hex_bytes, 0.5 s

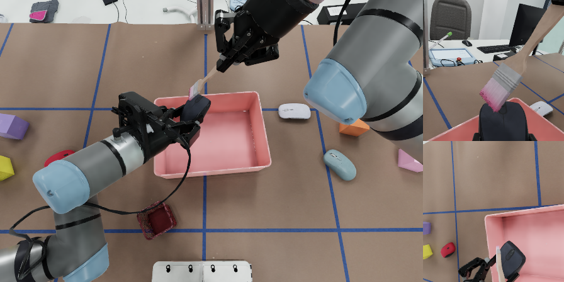R 25 333 277, -50 86 -1, 86 50 -5, 6. L -44 477 245, 60 47 65, 79 -19 -58, 53. Camera 684, 1 94 34, 100 -1 0

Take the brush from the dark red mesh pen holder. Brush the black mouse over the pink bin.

7528508E38328F09E0FF67FF803800976871633DA7
